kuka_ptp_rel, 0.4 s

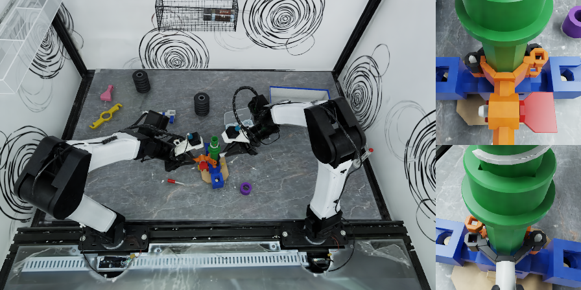R joints 22 111 65 -40 -57 -87, 263 -46 82, -27 79 -55, 94 34 3, 12. L joints -27 84 39 -15 35 45, 235 76 85, 10 -71 -70, -99 -15 1, 13. Camera -196 20 860, 53 -4 -85, -3 -100 3

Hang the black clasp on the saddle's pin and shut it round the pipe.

R: PTP_REL {A1 1.72, A2 -6.33, A3 -9.19, A4 14.30, A5 1.72, A6 13.79}
R: GRIP(0.0)
L: GRIP(0.0)
